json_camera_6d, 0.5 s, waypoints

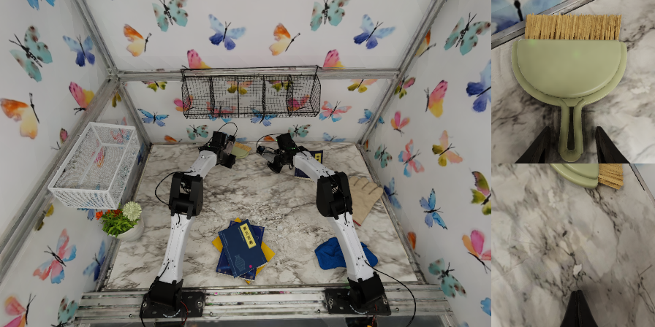R 117 3 1119, -41 18 90, 48 -80 37, 0. L -80 -15 1135, 28 11 95, 88 36 -30, 45. Camera 878, 0 -64 -77
{"right": {"position": [0.117, 0.003, 1.119], "rotation": [-0.781, -0.578, -0.239, 0.476, -0.797, 0.372], "gripper": 0.000}, "left": {"position": [-0.080, -0.015, 1.135], "rotation": [0.373, -0.928, -0.002, 0.884, 0.356, -0.304], "gripper": 0.045}}

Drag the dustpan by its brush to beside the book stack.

{"right": {"position": [0.121, -0.011, 1.097], "rotation": [-0.778, -0.582, -0.235, 0.482, -0.793, 0.372], "gripper": 0.000}, "left": {"position": [-0.080, -0.015, 1.135], "rotation": [0.373, -0.928, -0.001, 0.884, 0.355, -0.304], "gripper": 0.014}}
